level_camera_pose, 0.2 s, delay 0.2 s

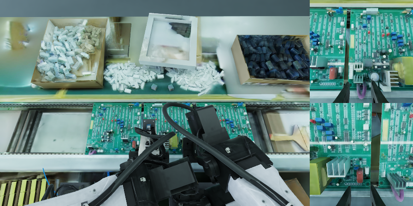R 120 529 102, -1 96 27, 100 1 0, 25. L -18 515 98, 0 79 62, 100 0 0, 28. Camera 556, 0 90 43, 100 0 0
R530632275499596527600501500025 L496629275500579562600500500028

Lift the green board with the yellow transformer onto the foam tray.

R530635277499596528600501500019 L495633275499580561600501500023
